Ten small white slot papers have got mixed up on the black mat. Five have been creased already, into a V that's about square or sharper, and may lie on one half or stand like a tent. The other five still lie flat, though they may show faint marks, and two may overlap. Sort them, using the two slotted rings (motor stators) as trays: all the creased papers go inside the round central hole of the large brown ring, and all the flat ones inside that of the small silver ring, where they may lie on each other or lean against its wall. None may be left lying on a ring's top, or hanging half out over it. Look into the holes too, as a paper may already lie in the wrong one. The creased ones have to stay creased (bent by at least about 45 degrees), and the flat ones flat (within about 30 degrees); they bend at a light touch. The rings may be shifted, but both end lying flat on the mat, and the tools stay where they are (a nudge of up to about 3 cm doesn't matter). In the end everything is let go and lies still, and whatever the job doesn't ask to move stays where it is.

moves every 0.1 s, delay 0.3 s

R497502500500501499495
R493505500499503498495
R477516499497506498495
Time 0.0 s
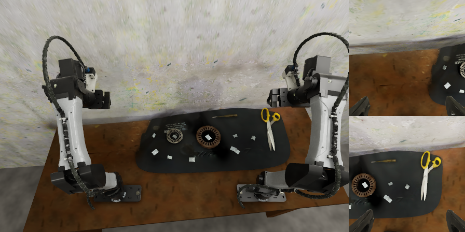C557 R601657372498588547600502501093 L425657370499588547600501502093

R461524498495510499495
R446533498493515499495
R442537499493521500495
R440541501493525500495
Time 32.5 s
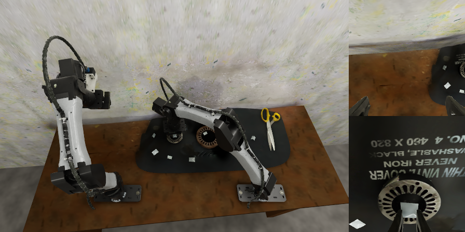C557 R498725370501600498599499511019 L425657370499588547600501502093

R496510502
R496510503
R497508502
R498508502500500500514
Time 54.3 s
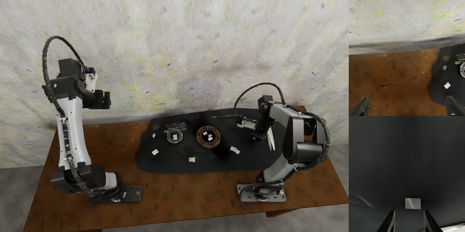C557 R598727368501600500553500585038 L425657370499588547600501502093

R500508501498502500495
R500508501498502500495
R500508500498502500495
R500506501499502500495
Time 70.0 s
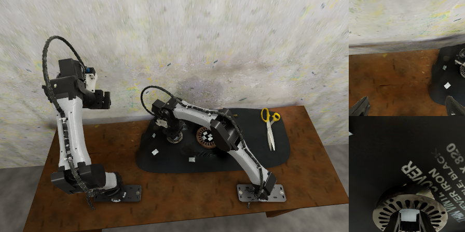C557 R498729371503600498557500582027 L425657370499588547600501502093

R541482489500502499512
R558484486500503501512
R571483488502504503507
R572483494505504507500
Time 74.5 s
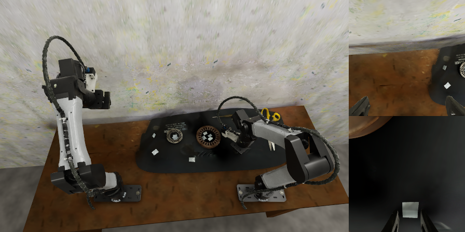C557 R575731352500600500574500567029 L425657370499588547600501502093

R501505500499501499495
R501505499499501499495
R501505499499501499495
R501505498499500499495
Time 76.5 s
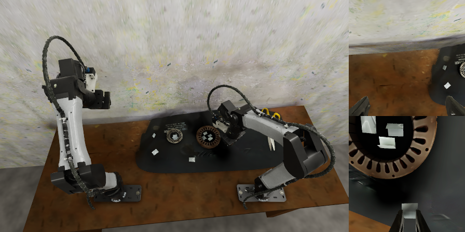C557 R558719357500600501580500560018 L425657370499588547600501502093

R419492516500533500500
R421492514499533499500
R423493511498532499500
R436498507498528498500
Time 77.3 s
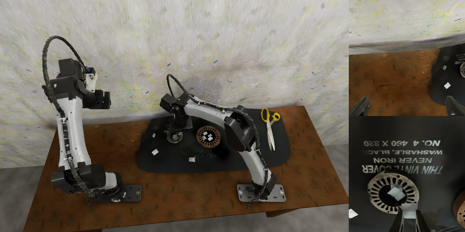C557 R502721372497600502599503513018 L425657370499588547600501502093

R502503494498504497500
R501500495
R502499495
R502499495
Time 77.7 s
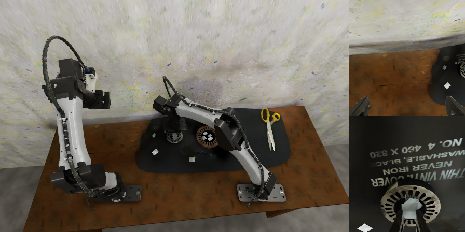C557 R498725372499600500600501500018 L425657370499588547600501502093

R501499495
R501499496
R500498497
R500498499
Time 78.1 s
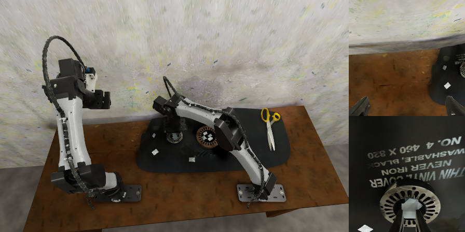C557 R498725372499600499600501499018 L425657370499588547600501502093

R499498500
hold
hold
hold
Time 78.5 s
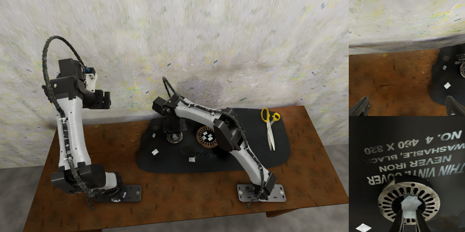C557 R498725371501600498600499499018 L425657370499588547600501502093

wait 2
R501504499
R503508498 L500500500500501499500
R503511498
R503512498
R499506501
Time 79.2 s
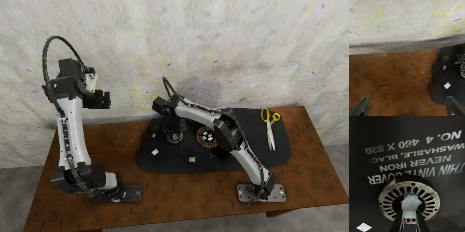C557 R498725371501600498600499499018 L425657370499588547600501502093

R498502501
R499500501
hold
R499499501501500501514
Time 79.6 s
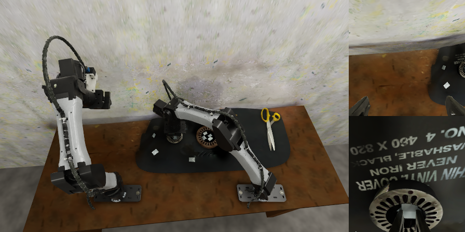C557 R499729370502600498600498499018 L425657370500588547600500501093

R499499501501500501506
R500493501
R503488500
R502478499 L503503499499501500495
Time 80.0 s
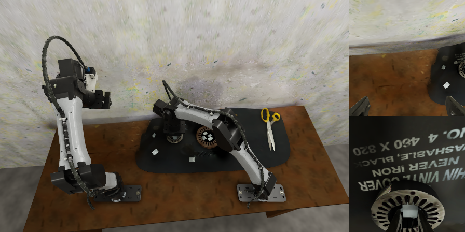C557 R498729371501600498600499499025 L425657370500588547600500500093

R501467500 L506506498499502500495
R508465500 L519524493495509500495
R516470499 L531541487491515500495
R539473496500500500514 L545558482488523501495
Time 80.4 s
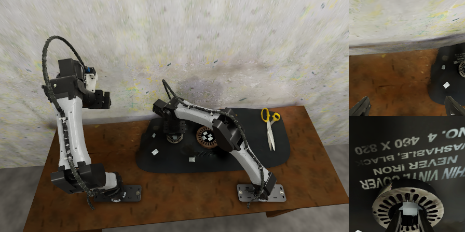C557 R498727370501600498600499499024 L425657370500588547600500500091

R556470495501499501514 L551563482489526503495
R570465499502499502508 L553566483490528505495
R571462506504499505500 L552567485490528506495
R571465506505498506500 L550567487491527507495
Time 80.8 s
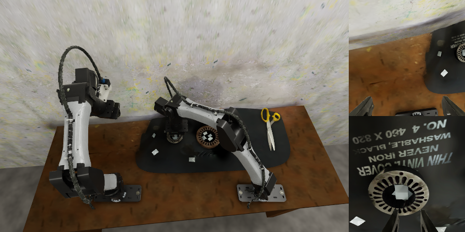C557 R504722367504600496600496500033 L436672365508594533599497484084

R573471502504497505500 L550568488492527508495
R574474500504496504500 L550570488492526510495
R574474500504495503500 L550571489493526510495
R575474499503494503500 L543561492495521509495
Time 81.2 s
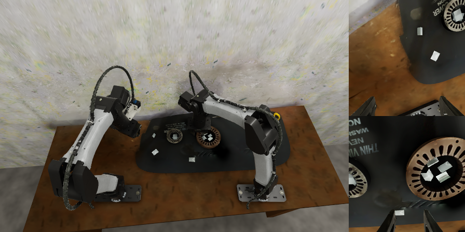C557 R530713366503600495600497496037 L454694357512598514588496452077

R576475497502494502500 L536552495498516508495
R579476493501493500500 L522532500501509505495
R579478490500493500500 L511519501502504503495
R579478488500492500500 L501508501503500502495
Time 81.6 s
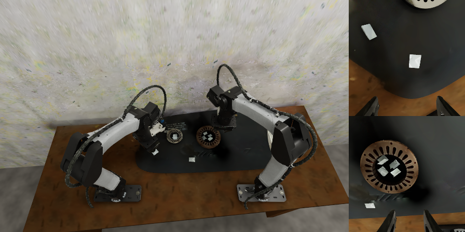C557 R554705366500600498600500494037 L470716350505600498569495428071

R579478487499491499500 L497506499502499503495
R577479486499490499500 L495505497500499503495
R575479486499489500500 L494505496500499503495
R564478490501489500500 L494505495499499503495
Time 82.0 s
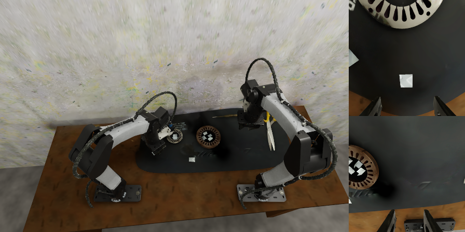C557 R580699365499600500600501491037 L476721351504600499564497423064

R554478492502489500500 L495505495499499504495
R531485494501489500500 L495503496499499503495
R516491495500490500500 L497502497500499502495
R505496497499492500500 L498502497499500502495
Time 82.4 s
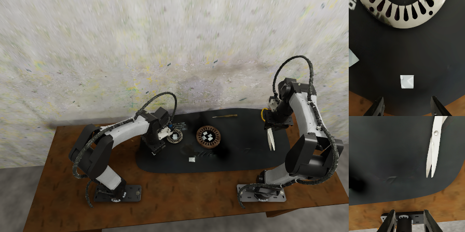C557 R605693362499600499600501490037 L475722351503600500564498423057

R503497498499495500500 L499501498499500501495
R502497500500496500500 L500500499500500500495
R502496500 L500500499500500500495
R502497500 L500500499500500500495
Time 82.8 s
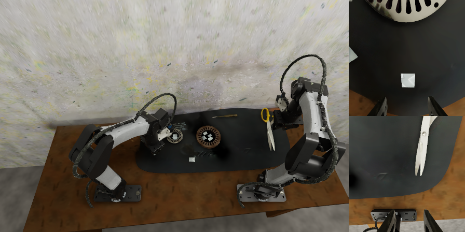C557 R611691360499600499600501497037 L474723351501600500565499424050

R502496500 L500500499500500500495
R502497500 L500500500500500500495
R502498500 L500500500500500500495
hold
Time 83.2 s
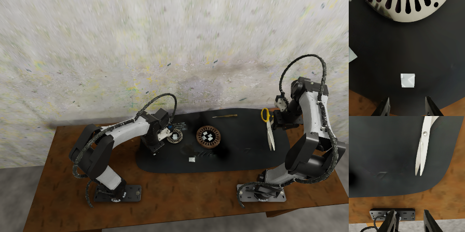C557 R611691360499600499600501499037 L474723351501600500565499424044

hold
hold
hold
L499505499
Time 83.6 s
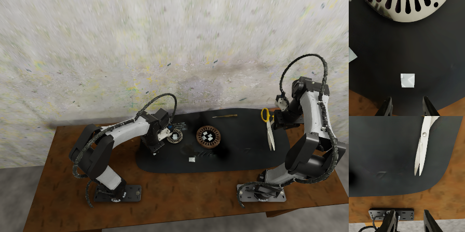C557 R611690360499600499600501501037 L474723351501600500565499424039

L499510498
L499517498
L501521500
L503520503
L504517505
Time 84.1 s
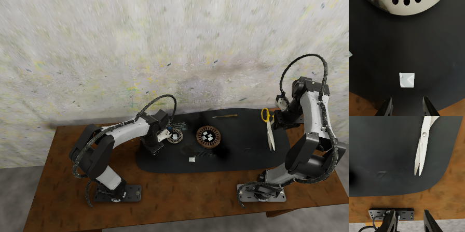C557 R611690360499600499600501501037 L473725349500600499565499424039

L506511508503500498500
L505507508503500498500
L504506506502500498495
L504506506502500498495
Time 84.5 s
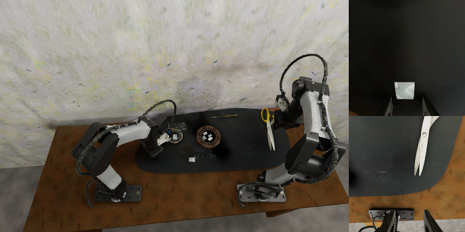C557 R611690360499600499600501501037 L473730348499600497565499424039

L504506506502500498495
L504506506501500498495
L504506505501500498495
L503506505501500499495
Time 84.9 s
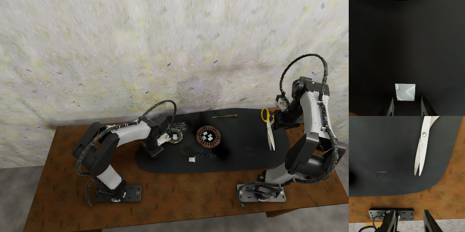C557 R611690360499600499600501501037 L473731348499600498565499424035

L503506505501500499495
L503506505501500499495
L503506504501500499495
L503506504501500499495
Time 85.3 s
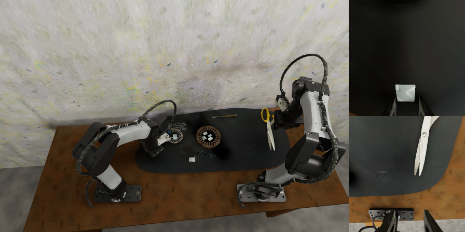C557 R611690360499600499600501501037 L473731348499600498565499424029

L502506504501500499495
L502506503501500499495
L502506503501500499495
L502506502500500499495
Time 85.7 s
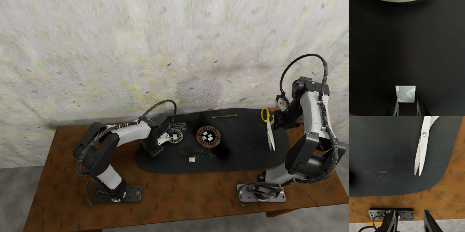C557 R611690360499600499600501501037 L473731349500600499565499424024

L501506502500500500495
L501506502500500500495
L501506502500500500495
L501506502500500500509
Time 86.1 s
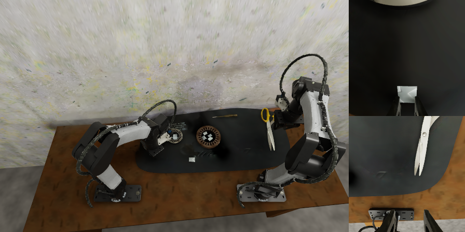C557 R611690360499600499600501501037 L473731349500600499565499424019

L501506502
L501506502
L501498502
L501489502
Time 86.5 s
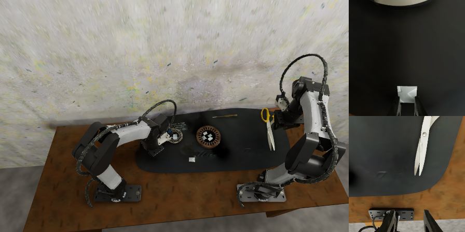C557 R611690360499600499600501501037 L473731349500600499565499424019

L504474505500501500500
L508459508501502499500
L521459521501508499500
L530466528501513499500
L541480536499519500500
L546492540498523502500
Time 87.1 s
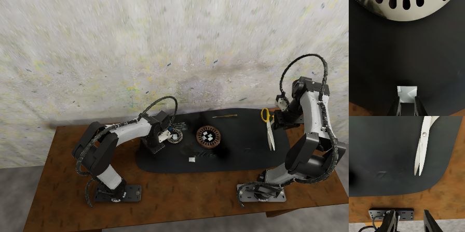C557 R611690360499600499600501501037 L475725351501600500564499423019

L542500536498523502500
L536503532499521501500
L521507518499515501500
L510510509499510500500
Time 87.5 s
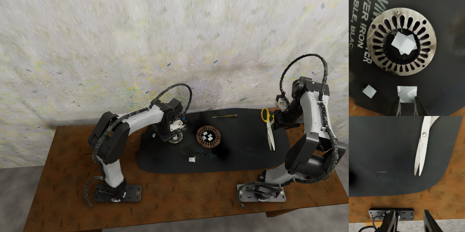C557 R611690360499600499600501501037 L490720364501600500551500414019

L504507503499506500500
L503504503500504499500
L502502502501503500500
L502500502
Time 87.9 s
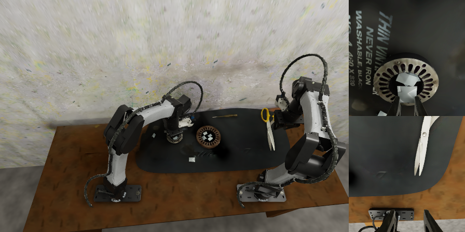C557 R611690360499600499600501501037 L496724370500600499539499408019

hold
hold
hold
L500504498
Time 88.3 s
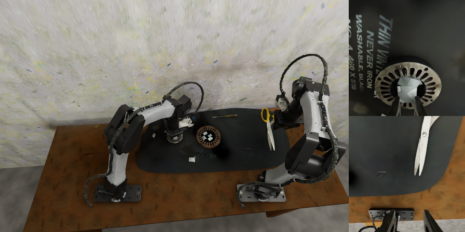C557 R611690360499600499600501501037 L497725371500600500538500407019

L499507496
L498510496
L499510498
L501506501
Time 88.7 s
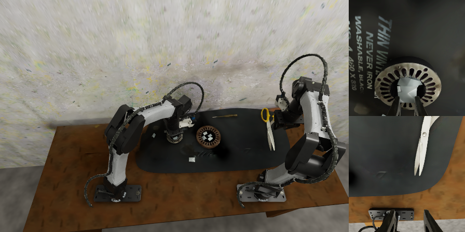C557 R611690360499600499600501501037 L497725371500600500537500407019

L500504500
L500502500
L500502500
L500501500499500500514
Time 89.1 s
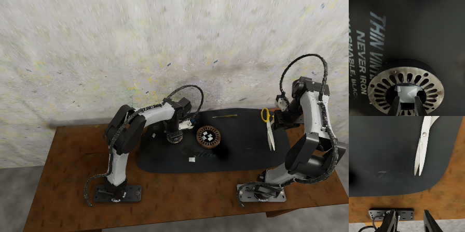C557 R611690360499600499600501501037 L496728370500600501536500407019

L500501499499500500507
L500494498
L497489496
L497478497
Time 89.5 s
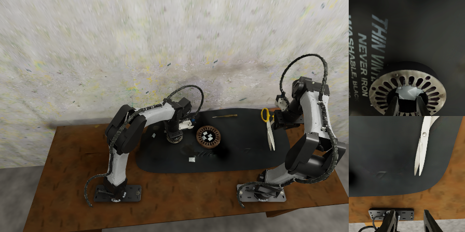C557 R611690360499600499600501501037 L497728371501600501536501407027

L498469498
L503468493499502500500
L509471489501504499500
L522477471501511498511
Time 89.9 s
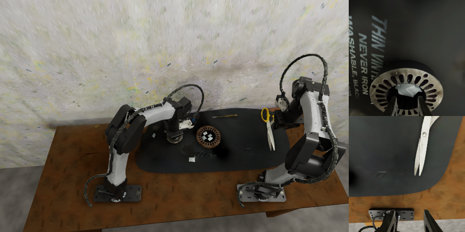C557 R611690360499600499600501501037 L497726370500600500536500407027

L535480458502516497511
L545482447502521497507
L546486441502522497500
L539491448501518498500
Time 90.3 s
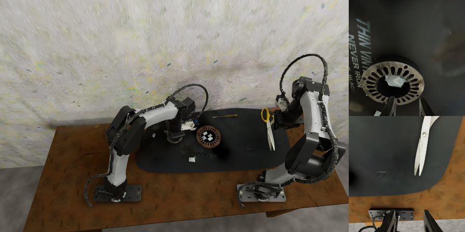C557 R611690360499600499600501501037 L500723365498600498529498404034

L532494458501514497500
L520499476501507497500
L512503491501502497500
L507504500501499497500
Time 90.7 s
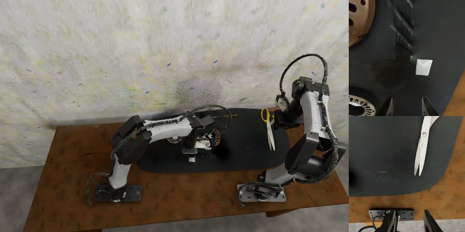C557 R611690360499600499600501501037 L515721345498600499502499400037

L504505501
L503504502
L503502502
L503501502
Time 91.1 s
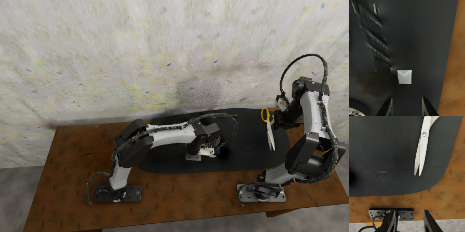C557 R611690360499600499600501501037 L518722340499600499496499400037

L503500501
L502500501
L502500501
hold
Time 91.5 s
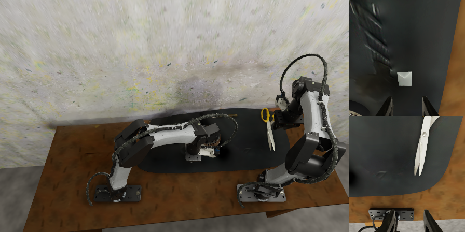C557 R611690360499600499600501501037 L518723340499600500496499400037

hold
hold
hold
hold
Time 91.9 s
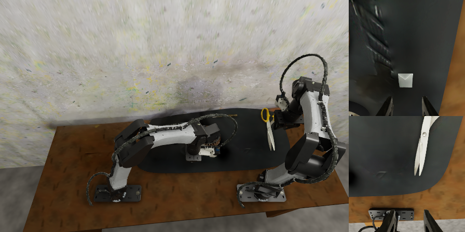C557 R611690360499600499600501501037 L519723341500600500497500400037

L499504500
L498509501
L498516501
L499520502500501500500
L501520503
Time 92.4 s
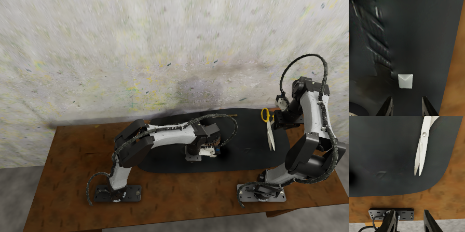C557 R611690360499600499600501501037 L519724340500600500498500400037

L502518503
L502512504
L502508504
L501506503500501499495
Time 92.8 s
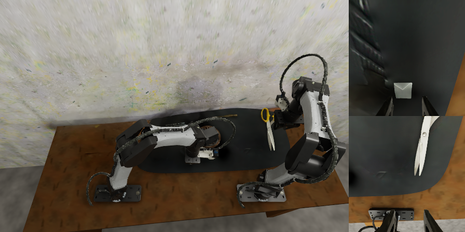C557 R611690360499600499600501501037 L518729340499600499498499400037

L501506503500501500495
L501506503500501500495
L500506503500501500495
L500506503500501500495
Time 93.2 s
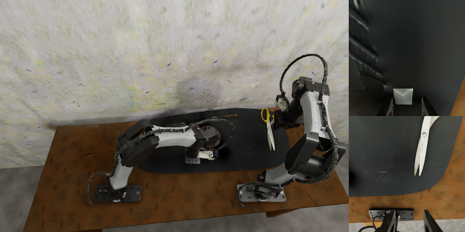C557 R611690360499600499600501501037 L518730340499600499498499400035

L499506502500501500495
L499506502500501500495
L499506502500501501495
L499506501500501501495
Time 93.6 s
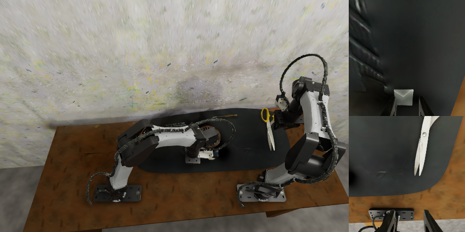C557 R611690360499600499600501501037 L518730340500600499498499400029

L499506501500501501495
L498506501500501501495
L498506501500501501495
L498506501500501501495
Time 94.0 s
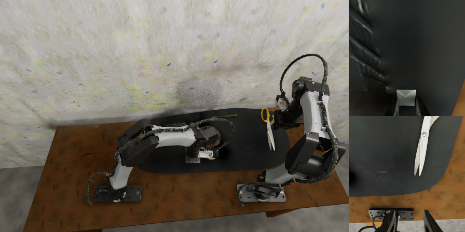C557 R611690360499600499600501501037 L518730340501600499497499400023

L498506501500500501495
L498506501500500501495
L498497501500500501509
L498489501
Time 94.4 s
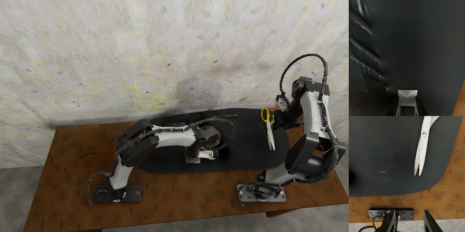C557 R611690360499600499600501501037 L519731340501600499497499400020

L495475504
L494460508500502501500
L483457526501505500500
L474459540501509499500
